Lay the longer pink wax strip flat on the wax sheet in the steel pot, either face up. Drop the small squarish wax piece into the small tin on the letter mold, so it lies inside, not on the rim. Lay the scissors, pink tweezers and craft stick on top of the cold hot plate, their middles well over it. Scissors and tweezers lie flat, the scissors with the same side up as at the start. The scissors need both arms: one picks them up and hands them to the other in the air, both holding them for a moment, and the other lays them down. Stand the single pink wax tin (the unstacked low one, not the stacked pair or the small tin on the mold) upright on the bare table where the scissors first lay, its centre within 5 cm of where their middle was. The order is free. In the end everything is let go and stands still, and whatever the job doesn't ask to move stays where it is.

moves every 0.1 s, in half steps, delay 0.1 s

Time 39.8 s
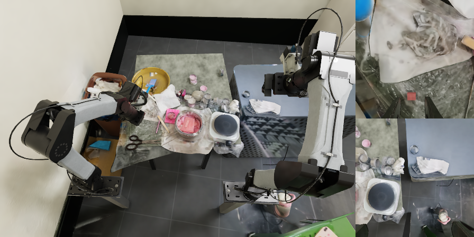C559 R585630354503588547600500494092 L454697367515595527587501450029

hold
L498506500498496500500
L496512501496492501500
L496516501496488501500
L496510501498488500500
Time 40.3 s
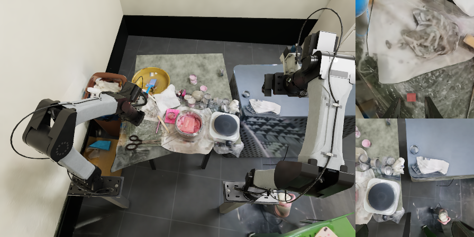C559 R585630354503588547600500494092 L454699367514596525587500451029

L496510499496490501500
L496512499497492503500
L495516497495494503500
L495516497495494503500
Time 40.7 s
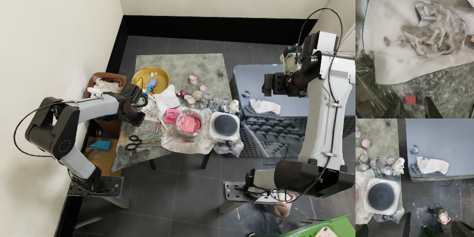C559 R585630354503588547600500494092 L454701366513596523588499453029

L496512499497494503500
L496512499497496503500
L495512497497496503500
L495514497495496503500
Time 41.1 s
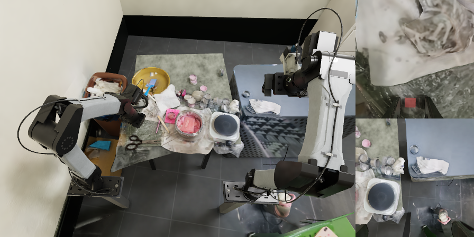C559 R585630354503588547600500494092 L454703366512597521588499453029

L500500500500500500500
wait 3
L500500500500500500477
L500500500500500500477
L500500500500500500491
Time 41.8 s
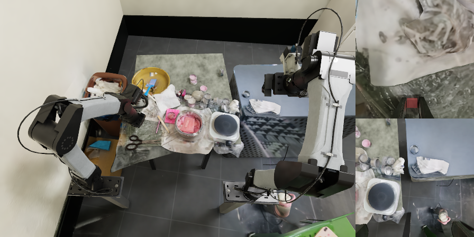C559 R585630354503588547600500494092 L454703366512597521588499453010

hold
hold
hold
L500500498500500500504
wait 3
L503468503509500496500
L506436507517500492500
L544410523513506495500
L584398538506512499500
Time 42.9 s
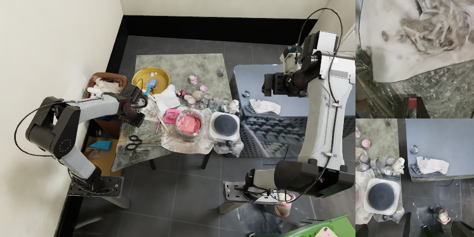C559 R585630354503588547600500494092 L453699365512597521588499453011

L633406554508524498500
L653424554509532496500
L650452540508532498500
L646466537508530498500
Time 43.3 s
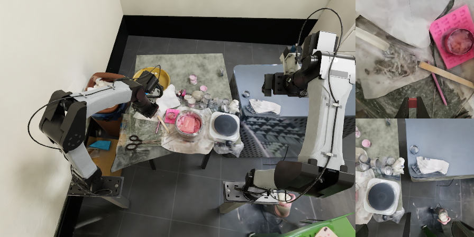C559 R585630354503588547600500494092 L475689371516597519579499439011

L627482535507520496500
L608492533509512496500
L565518516504504501500
L533538499499502504500
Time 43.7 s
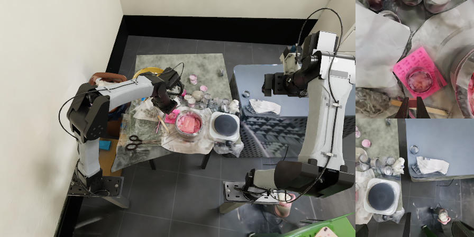C559 R585630354503588547600500494092 L492691375518597517572499430011

L516534500
L509524504
L504516501
L502510498
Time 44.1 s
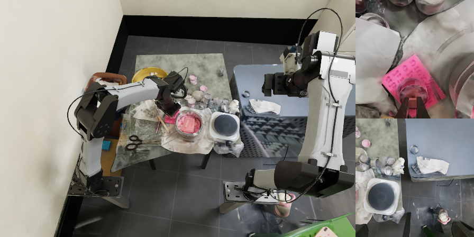C559 R585630354503588547600500494092 L494696375518597517571499430011

L502506500
L502504500
hold
hold
hold
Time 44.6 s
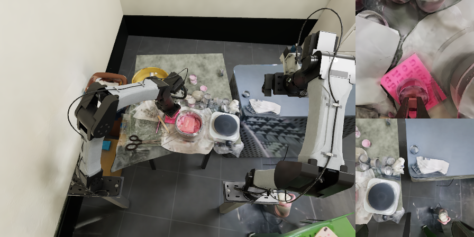C559 R585630354503588547600500494092 L494696375517597516572499430011

hold
hold
hold
hold
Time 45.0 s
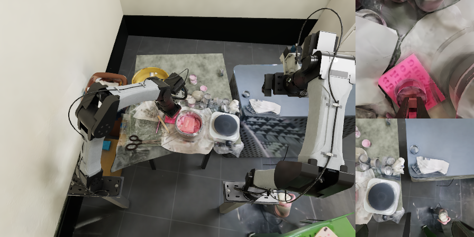C559 R585630354503588547600500494092 L494697374517597517572500431011

hold
R475500491506490501500 L500498502500500500514
R451498482512478499500 L500498502500500500507
R415514478515458501460 L503458503506500492500
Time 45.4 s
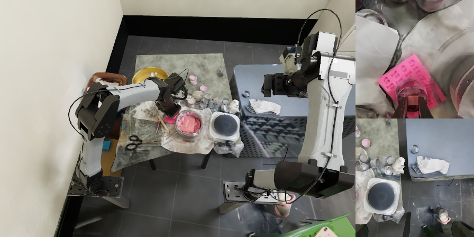C559 R584631353502588548600500495092 L494697374516597517572500431018

R390528477517442502460 L505418505513500487500
R376546477513424505479 L494378493515518484540
R370554478514414507500 L482344482517534484540
R372550478514408507500 L460352458525558474540
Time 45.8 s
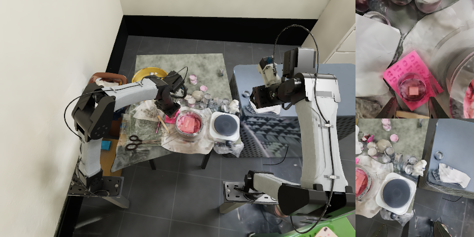C559 R566638350483583553595499531051 L492688372518597518569501427057

R373546473516406509500 L445376437529574465535
R378550478513406511500 L417422412532586458523
R381558480507404513500 L414454400534596451506
R380556478507406515500 L413484396536600449500
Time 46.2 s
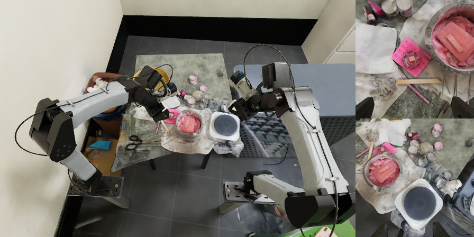C559 R548647349457580543571500570051 L478675363543587523541504409091

R379552474508406517500 L420498397541602446500
R378548470508410517500 L424528406534592449500
R378548470508412519500 L428550416528582453500
R386544474506424517500 L443560437520562461500
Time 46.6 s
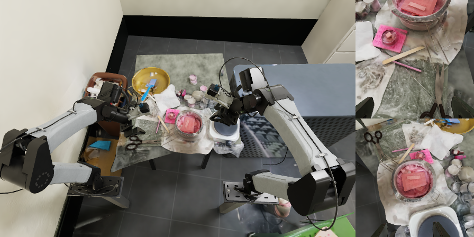C559 R529657347438576520532501595051 L460684350565575510507507401091

R394538477504436516500 L455560453517546467500
R409518488505452513500 L475548471513528477500
R421502495505464513500 L487540480509514484500
R450506495502480508500 L499520488505506487500
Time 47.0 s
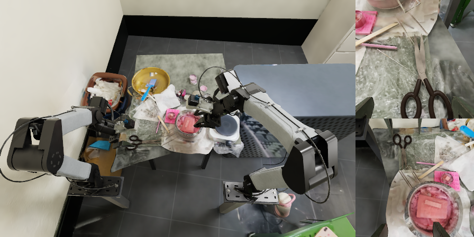C559 R516664345432573503506501600051 L453695344572570500494507400091

R469514491497488505500 L504510491502502489500
R484508491497494503500 L505496495502502489500
R488506492495496503500 L505490497502502489500
R490502492497496503500 L505488497502502489500
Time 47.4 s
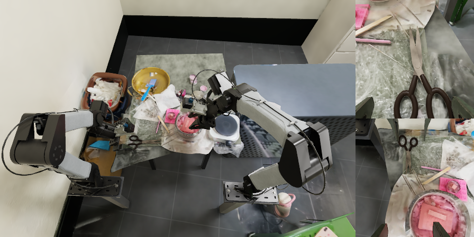C559 R512666345432573499500501600051 L452699343572569499492507401091

R492500494497496505500 L506486499502500489500
R492500494497496505500 L506486499502500489500
R492500494497496505500 L506486499502500489500
R492500494 L506488499502500491500
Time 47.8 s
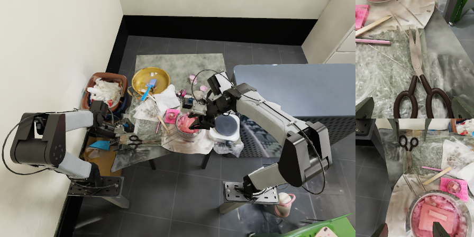C559 R512666345431573499500502600051 L453699343573568500492508401091

R495500495 L503490497503500493500
R497500495 L502492498
R497502497 L502494500
L500496502
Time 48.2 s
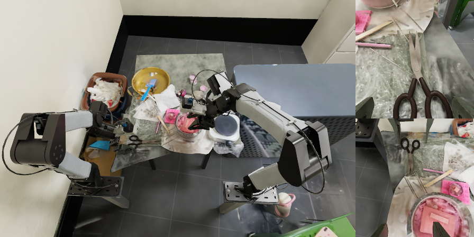C559 R511666344430572497499503600051 L453698343575566500493508401091

hold
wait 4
L497504497496500501500
L495510495492498502500
L492514494488498501500
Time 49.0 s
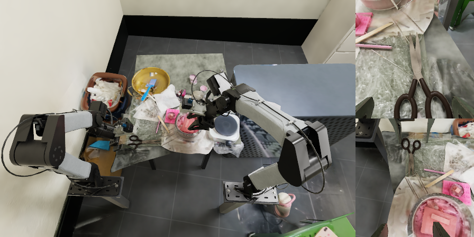C559 R511666344430572497499503600051 L453697343575566500493509401091

L492516492486498501500
L496518491486498501500
L498518492488500501500
L498520490486500501500
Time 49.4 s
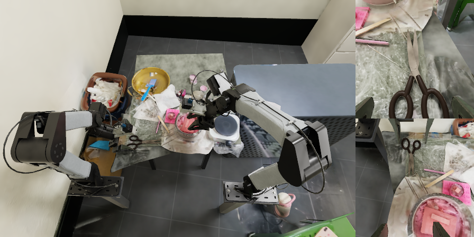C559 R511666344430572497499503600051 L452699341575566498494504400091

L498520490486500501500
L498518490486500501500
L500520490486500501500
L500522490486500501500
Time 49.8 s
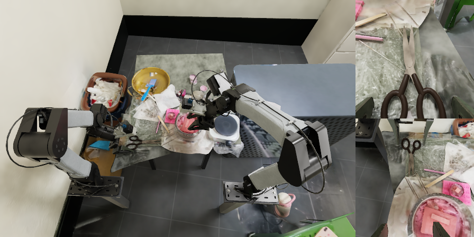C559 R511666344430572497499503600051 L452702340575566494494498400091

L500520490486500501500
L498516492488500503500
L496516493491500504500
L495518495491500506460
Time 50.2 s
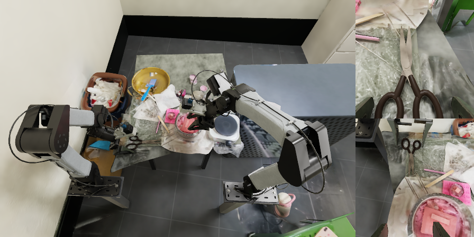C559 R511666344430572497499503600051 L453702339577564492494495400091

L495518495491500506460
L495516495492500508460
L493516495494500508460
L500500500500500500460
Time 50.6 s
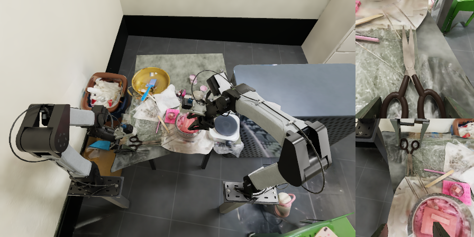C559 R511666344430572497499503600050 L453702339577563492494495400073

hold
L500498500
hold
L497474503506496501490
L495450507512492499490
L495402524512494499490
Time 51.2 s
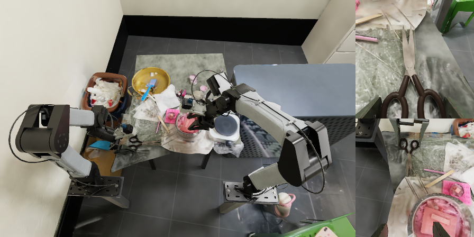C559 R511666344430572497499503600051 L452699339577564493495496400073

L500370535506496499490
L532360552508494498490
L564362555512490499490
L591390529507490496490
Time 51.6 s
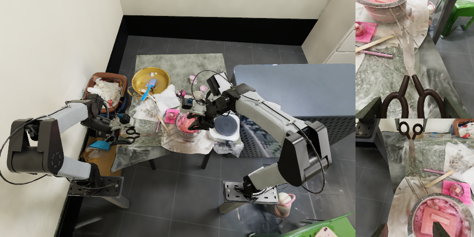C559 R511666344430572497499503600050 L456681342576565495495498400073

L600414518503490495490
R482512502497504497500 L591440512501492496490
R464524502497508495500 L578452511499494496490
R444534498494510493500 L551476501495496497490
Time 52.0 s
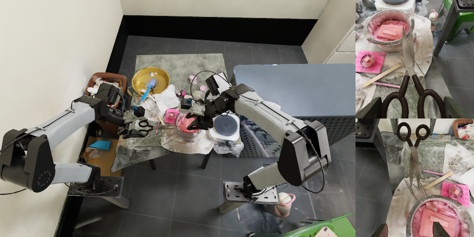C559 R508667345430571498497500600050 L471674343576565496495501400073

R436540498492512494500 L533498493493500497490
R428518508496510499500 L520500496
R426496517501508504500 L513500495
R448506507498506502500 L509498494
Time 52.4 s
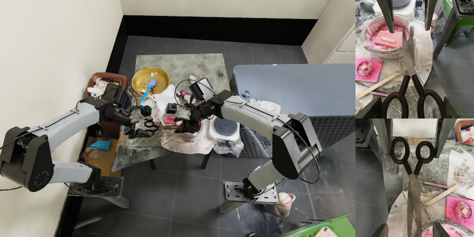C559 R497672344431572498498501600050 L474674343576564495495499400073

R469514499496502499500 L507496496
R488508501 L507496496
R495500503 L507496496
R497492507 L505496497
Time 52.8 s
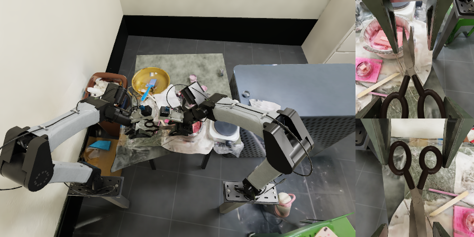C559 R492676343431573496497503600050 L474674343577564495495498400073

R497490507 L503498497
R495490507 L502498498
R497490507 L502498498
R497490507 L502498498
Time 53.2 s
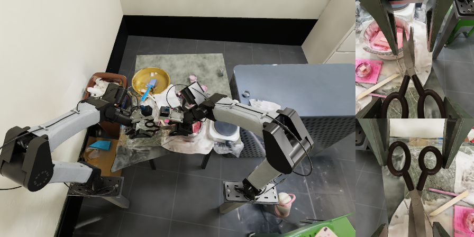C559 R492676343431573496498503600050 L475674343577564495495498400073

R495490507 L502498498
R495490505
R495490505
R497492505
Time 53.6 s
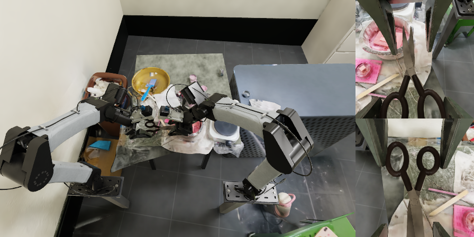C559 R492676343431573497499503600050 L475674343577564495495498400073

R498494502
hold
hold
hold
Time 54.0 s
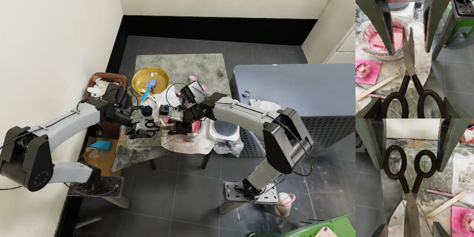C559 R492675344431572497499503600050 L475674343577564495495498400073

hold
R500500500500500500460
R500500500500500500460
R500500500500500500471
R500500498500500500483
